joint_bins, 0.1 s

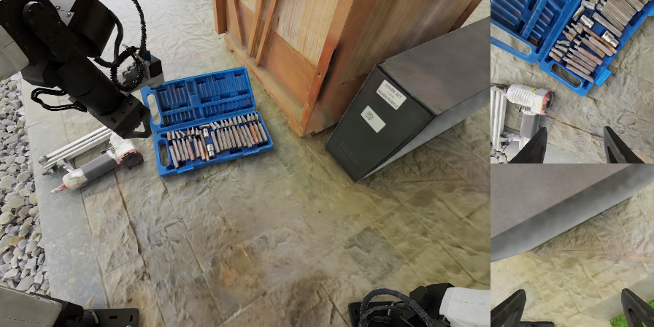R joints -41 90 110 -88 -18 -38, 275 -482 301, 46 1 -89, 0 -100 0, 94. L joints -14 99 96 -73 4 25, 355 215 190, 21 -12 -97, -62 -78 -4, 56. Camera 45 4 561, 50 -2 -86, -2 -100 1

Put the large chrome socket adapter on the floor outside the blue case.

128 128 128 128 128 128 255 124 138 136 127 127 134 149
